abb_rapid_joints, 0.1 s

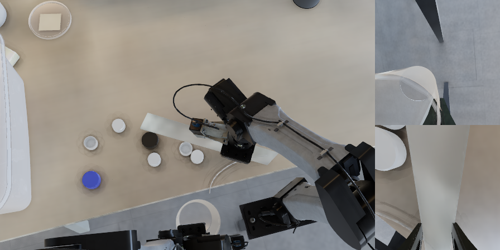R joints 24 78 38 -51 0 -35, 171 -153 24, -1 0 -100, 86 -51 -1, 38. L joints -98 97 23 2 -7 0, -18 -26 -67, 7 -33 -94, -99 11 -11, 5. Camera -13 14 978, 27 -7 -96, -25 -97 0
T_ROB_R: MoveAbsJ [23.9,77.7,38.1,-51.2,-0.3,-35.3], vmax, fine, tool0;
T_ROB_R: g_MoveTo 37.6;
T_ROB_L: MoveAbsJ [-98.1,96.8,23.3,2.1,-6.5,0.3], vmax, fine, tool0;
T_ROB_L: g_MoveTo 5.3;

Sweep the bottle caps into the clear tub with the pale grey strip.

T_ROB_R: MoveAbsJ [24.5,78.4,36.6,-51.2,-0.1,-36.1], vmax, fine, tool0;
T_ROB_R: g_MoveTo 0.0;
T_ROB_L: MoveAbsJ [-90.8,98.8,23.6,4.5,-5.1,10.3], vmax, fine, tool0;
T_ROB_L: g_MoveTo 0.0;
